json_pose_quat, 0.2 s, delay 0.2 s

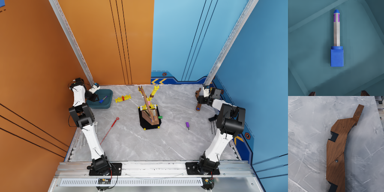R 514 -444 69, 73 -2 -68, -2 -100 2, 63. L 508 473 91, 33 -19 -92, -49 -87 0, 48. Camera -129 51 876, 64 1 -76, 0 -100 -1
{"right": {"position": [0.514, -0.444, 0.069], "rotation": [0.011, 0.918, -0.005, 0.398], "gripper": 0.063}, "left": {"position": [0.508, 0.473, 0.091], "rotation": [0.051, 0.949, -0.247, 0.190], "gripper": 0.048}}

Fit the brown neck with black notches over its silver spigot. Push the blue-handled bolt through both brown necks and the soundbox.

{"right": {"position": [0.546, -0.447, 0.037], "rotation": [0.012, 0.917, -0.006, 0.399]}, "left": {"position": [0.525, 0.470, 0.057], "rotation": [0.049, 0.948, -0.250, 0.193], "gripper": 0.047}}
